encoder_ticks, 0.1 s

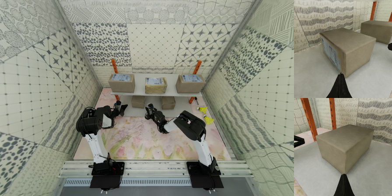R joints 44 129 57 64 9 0, 420 62 81, 81 57 -15, 58 -82 0, 0. L joints 8 119 40 69 50 10, 446 238 87, 73 -67 -13, -68 -73 -2, 0. Camera -36 57 783, 63 0 -77, 0 -100 0
2551,3512,2697,2782,2147,2053,0,2141,3405,2502,2836,2618,2165,0

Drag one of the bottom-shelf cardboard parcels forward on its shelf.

2549,3532,2711,2775,2138,2054,0,2142,3425,2510,2812,2632,2168,0
